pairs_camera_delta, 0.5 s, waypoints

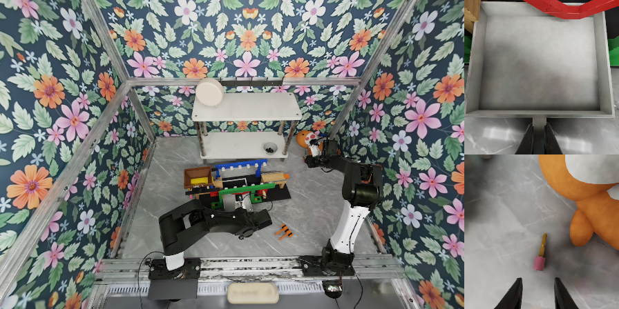R 438 34 1079, -13 1 99, 98 -14 13, 32. L 36 296 886, -8 11 99, 99 -12 10, 12. Camera 908, 0 -63 -78

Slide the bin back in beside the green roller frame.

R: position x=+0 y=+0 z=+0 rotation rx=+0.0 ry=+0.1 rz=+0.0 grip=+1 | L: position x=+0 y=+4 z=+0 rotation rx=-0.1 ry=+0.7 rz=+0.4 grip=-12
